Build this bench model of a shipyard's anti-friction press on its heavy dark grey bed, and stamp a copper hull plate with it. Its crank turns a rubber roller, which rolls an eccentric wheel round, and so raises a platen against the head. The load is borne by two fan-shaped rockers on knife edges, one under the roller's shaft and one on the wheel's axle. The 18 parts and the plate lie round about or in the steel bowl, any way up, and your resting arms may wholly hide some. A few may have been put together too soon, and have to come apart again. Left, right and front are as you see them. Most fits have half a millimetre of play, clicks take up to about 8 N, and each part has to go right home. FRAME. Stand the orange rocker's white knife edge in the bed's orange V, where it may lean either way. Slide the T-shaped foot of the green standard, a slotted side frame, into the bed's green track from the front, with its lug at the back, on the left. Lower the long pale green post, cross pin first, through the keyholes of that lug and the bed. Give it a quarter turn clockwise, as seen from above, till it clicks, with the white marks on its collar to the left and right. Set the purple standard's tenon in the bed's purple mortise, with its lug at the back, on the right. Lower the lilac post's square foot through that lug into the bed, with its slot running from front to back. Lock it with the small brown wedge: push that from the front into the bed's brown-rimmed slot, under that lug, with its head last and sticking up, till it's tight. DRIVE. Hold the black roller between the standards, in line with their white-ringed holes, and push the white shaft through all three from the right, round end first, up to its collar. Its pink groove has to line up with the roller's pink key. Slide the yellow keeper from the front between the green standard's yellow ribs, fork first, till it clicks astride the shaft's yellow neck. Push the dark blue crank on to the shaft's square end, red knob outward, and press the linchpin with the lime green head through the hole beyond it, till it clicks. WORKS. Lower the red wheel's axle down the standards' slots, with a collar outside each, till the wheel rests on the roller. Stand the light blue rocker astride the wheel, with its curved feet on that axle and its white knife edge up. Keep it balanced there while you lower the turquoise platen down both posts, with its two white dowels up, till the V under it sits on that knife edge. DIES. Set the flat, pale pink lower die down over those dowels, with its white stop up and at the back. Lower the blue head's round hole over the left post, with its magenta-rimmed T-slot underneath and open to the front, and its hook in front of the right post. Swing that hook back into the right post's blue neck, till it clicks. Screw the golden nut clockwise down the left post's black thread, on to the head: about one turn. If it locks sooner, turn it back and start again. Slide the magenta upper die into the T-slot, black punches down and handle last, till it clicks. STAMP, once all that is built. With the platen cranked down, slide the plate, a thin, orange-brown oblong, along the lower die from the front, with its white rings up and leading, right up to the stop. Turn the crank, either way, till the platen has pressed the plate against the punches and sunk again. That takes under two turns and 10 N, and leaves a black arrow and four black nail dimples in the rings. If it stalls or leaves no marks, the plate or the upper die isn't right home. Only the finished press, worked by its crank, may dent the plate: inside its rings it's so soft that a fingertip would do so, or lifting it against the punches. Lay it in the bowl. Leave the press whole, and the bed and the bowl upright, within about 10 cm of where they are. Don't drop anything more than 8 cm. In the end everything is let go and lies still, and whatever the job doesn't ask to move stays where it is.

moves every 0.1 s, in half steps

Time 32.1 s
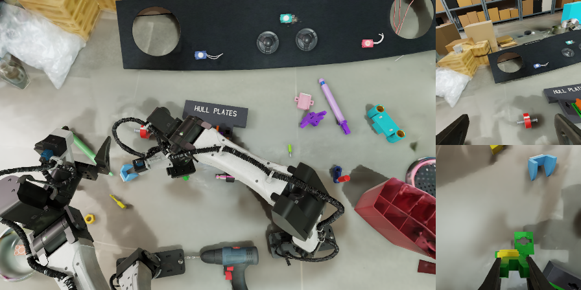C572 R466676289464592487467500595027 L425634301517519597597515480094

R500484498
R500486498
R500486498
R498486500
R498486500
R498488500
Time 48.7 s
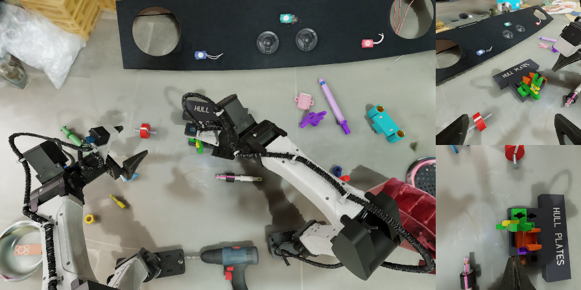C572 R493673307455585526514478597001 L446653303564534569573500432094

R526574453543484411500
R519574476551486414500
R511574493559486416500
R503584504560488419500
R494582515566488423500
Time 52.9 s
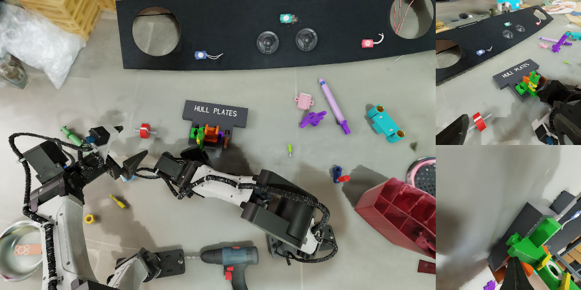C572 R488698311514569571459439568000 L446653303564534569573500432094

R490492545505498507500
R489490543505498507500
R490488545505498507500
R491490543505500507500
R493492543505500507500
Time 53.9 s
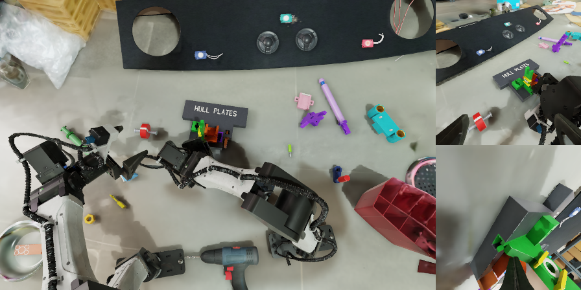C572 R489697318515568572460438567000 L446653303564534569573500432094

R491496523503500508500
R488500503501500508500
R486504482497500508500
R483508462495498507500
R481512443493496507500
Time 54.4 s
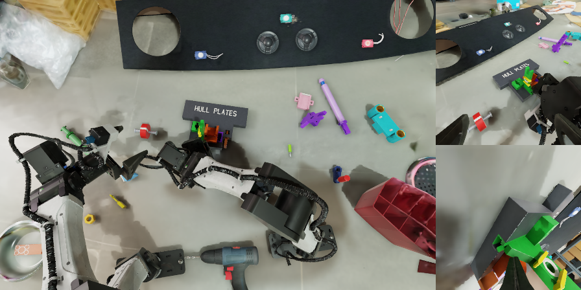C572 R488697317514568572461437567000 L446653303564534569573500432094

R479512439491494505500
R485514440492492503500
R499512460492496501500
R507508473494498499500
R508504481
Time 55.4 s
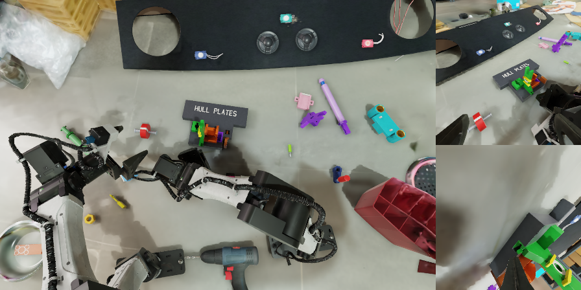C572 R485700309511571570459439568000 L446653303564534569573500432094

R501492494
R498488498
R498488502
R496488502
R498494502
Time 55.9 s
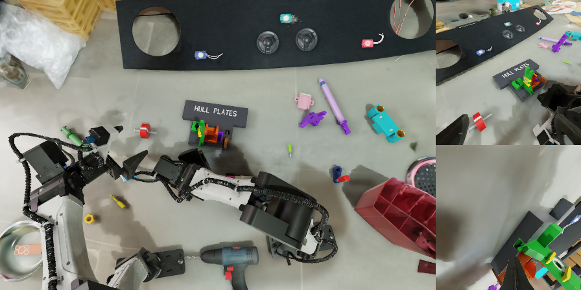C572 R485699308511571570459439568000 L446653303564534569573500432094

hold
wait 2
R519496480483498504500 L476512501486488498500
R537494460465496508500 L453526502472474497500
R570470452445500523500 L425544503454456494500
R590452455429506536500 L405552503441442491500
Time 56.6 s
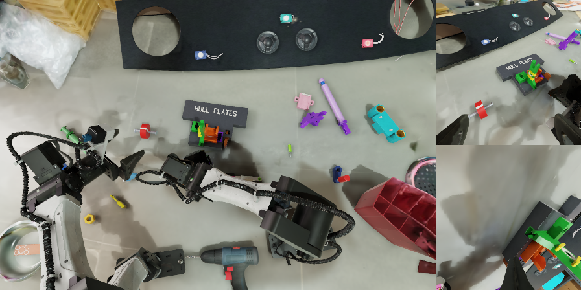C572 R491695303504582558464447577000 L440657303557542571580491441094

R596442473428516548540 L401552504435434490460
R585444478429516554540 L401550502435432490460
R569456478434514558540 L407552501435432490466
R561464479438512563521 L407552501435430490487
R554460484447512570513 L407552499434428492493
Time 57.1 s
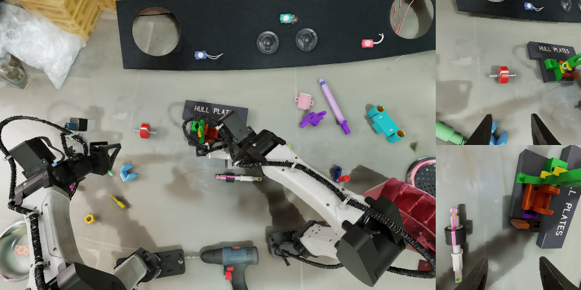C572 R512680306479593529499470595057 L425667304534566567594471482043

R547450492456514577500 L406550497436426496500
R543442497470514583500 L406550497439424501500
R540434505479512588500 L406550495443422503500
R543428509491512590500 L408552497447422508500
R544420517501512591500 L405552499450420512500
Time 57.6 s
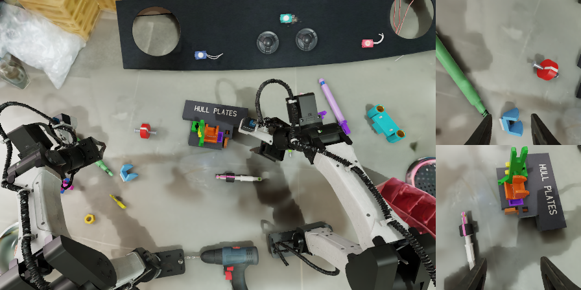C572 R528670309443578525531493595059 L409677305509587548591473533043

R553412527513510590500 L401554502454420517500
R560404536526510588500 L397554504459420521500
R565408542531510576500 L405556506465430522500
R563412542533508562500 L412556507473440521500
R546432538529502544500 L432544510482458518500
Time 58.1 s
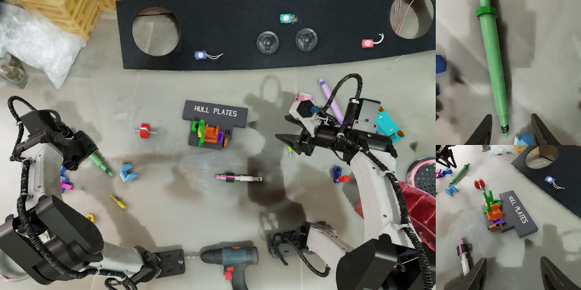C572 R545657315423546543550504586059 L396691306489596524572491569043

R534452536523500529500 L448532512488472515500
R518468530518494516500 L462510515496484514500
R509472525517494510500 L470496516500490514500
R507474523517494508500 L474490515503494512500
R504478519515494508500 L474490515503494512500
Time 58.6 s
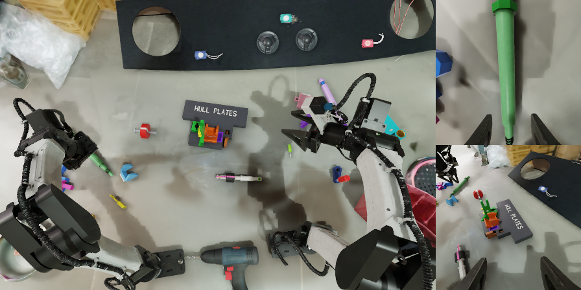C572 R547655317420539545551505586059 L393695305486597519567495574043

R506478519513494506500 L476490515503494512500
R506480519513494506500 L476490515503494512500
R504484517511496505500 L480492514501496510500
R501490508508496503500 L485498508501498506500
R500494504 L492502503
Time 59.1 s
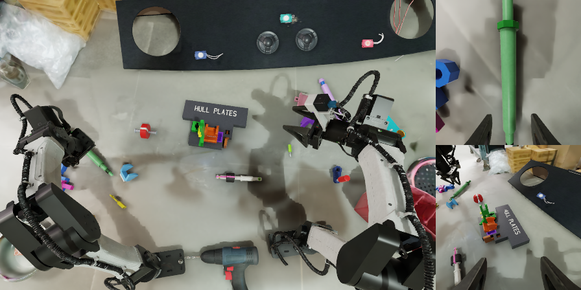C572 R548652319418535546549501587059 L390693308481596520566498575043

hold
hold
hold
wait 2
L496516503500500500500
L489530511502498504500
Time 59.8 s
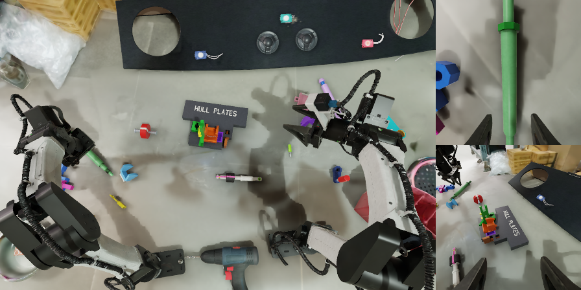C572 R548652319418534545548500587059 L390694308480596520566498575043

L487540510
L487542506
L492542499
L495544495498498498500
L499544492494498497500
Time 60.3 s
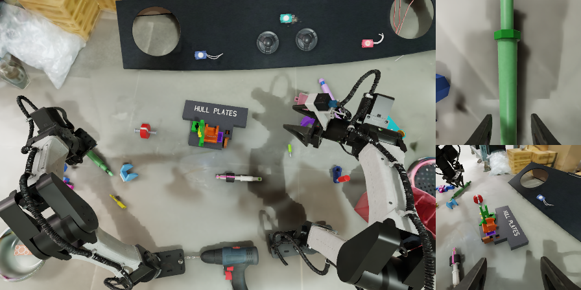C572 R548652319418534545548500587059 L387701311478595521566498575043

L501544490495500495500
L503530488
L503520488
L505512489
L506512487
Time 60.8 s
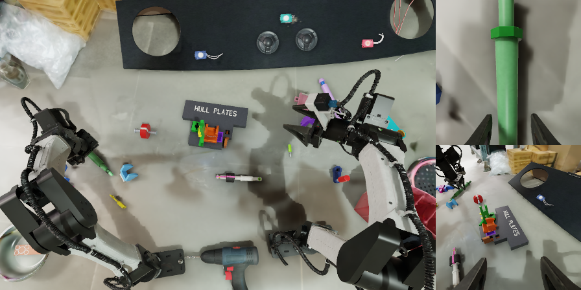C572 R548652319418534545548500587059 L387704311479596520566498575043

L506514487
L506514487
L506510487
L503506490
L502502496
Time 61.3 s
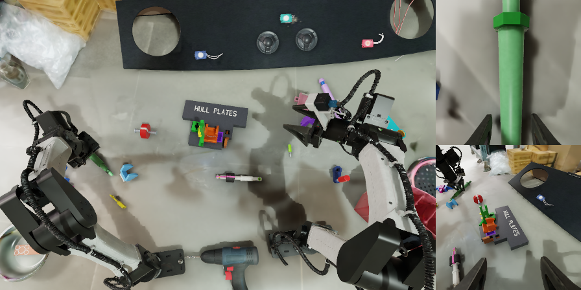C572 R548652319418534545548500587059 L388705309480596519565499576043

hold
hold
hold
L502500500500500500460
L502500500500500500460
L500500500500500500479
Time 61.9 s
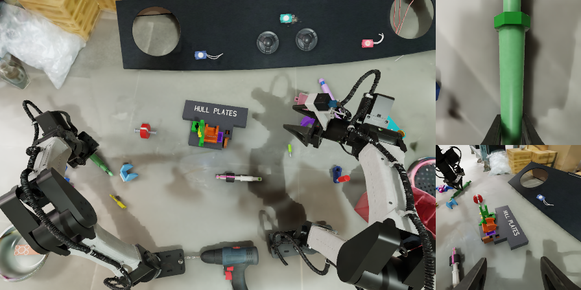C572 R548652320418534545549500587059 L388706309480596519565499576022

L502500500500500500479
L502498500500500500479
L505490495496500500490
L510482487494500497490
L510460487494500497490
L507438489494500497490
L502424496498500500490
L495414505504500502490
L493422511507500505490
L492430513509500507490
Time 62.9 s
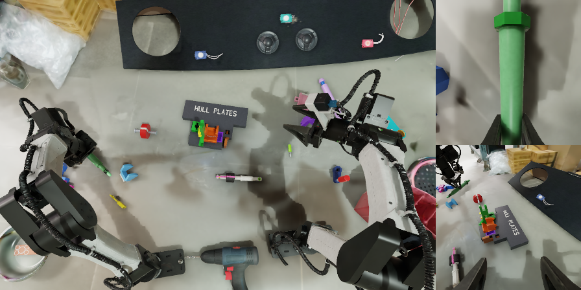C572 R548652320418535546549500587059 L389701308482597515565500576022

L495440511509500505490
L493446509507500505490
L493446509507500505490
L495446511507500507490
L495452511507500505490
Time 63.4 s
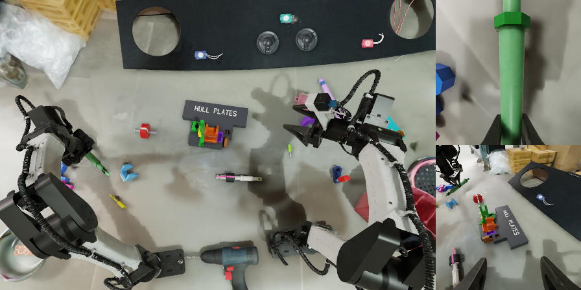C572 R548652320418535546549500587059 L388697308481597516565500576022

L495466509507500505490
L496488502
L500506498
L502510496
L502510498
L502510498
L502510498
L502510496
L500510496
L500510496
L502508498
L502508498
L500508498
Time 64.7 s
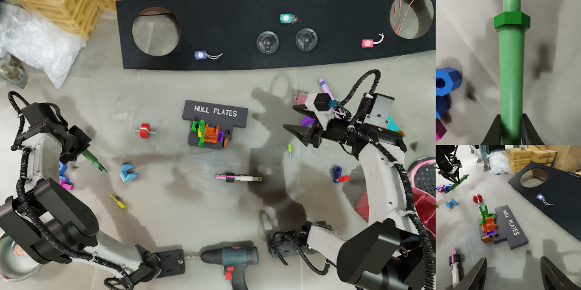C572 R548652320418535546549500587059 L388694309480596519565499576022

L500506498
L500506500
hold
hold
hold
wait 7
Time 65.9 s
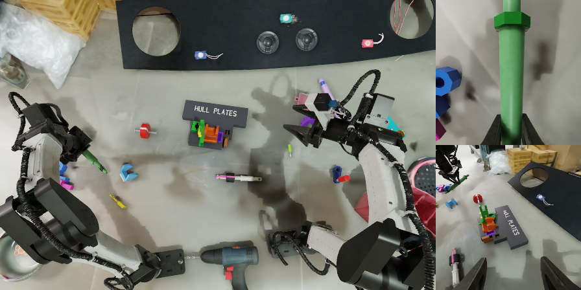C572 R548652320418535546549500587059 L388694309480596519565499576022

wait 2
R477496493500494498500 L531488496504494486490
R453494486500486498500 L561474491508488471490
R408482475503470492478 L604448487518476450490
R373468466507458489478 L640420479526466433490
R354454460514452486488 L653400480529460425490
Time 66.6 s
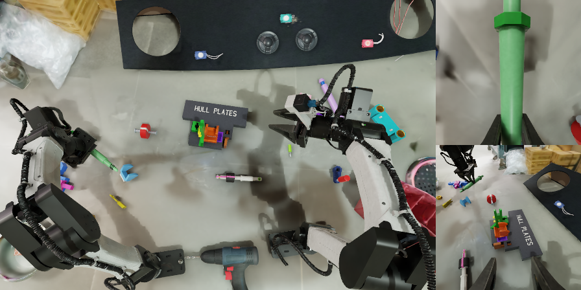C572 R533650316412537530532497595038 L399691308497597525554481582022

R352450460518452486500 L655394487530458421490
R354452460520454488500 L648406490524458416490
R354454462520456488500 L645420485519460412490
R353464466517458492500 L643424483513462407490
R351474470517460492500 L641422483510466404490
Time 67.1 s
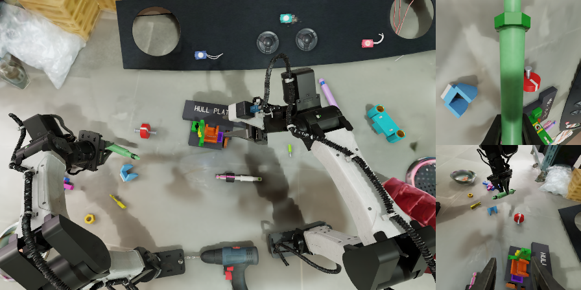C572 R501640307409541502495484599038 L421680307529586542517452586022

R368486476515466496500 L641416487506470404490
R381490482514472498500 L639412487502474402490
R414498492512482501500 L643410485496480399490
R436502496508488501500 L643408481492486398490
R463500504508496503500 L647404482486496400490
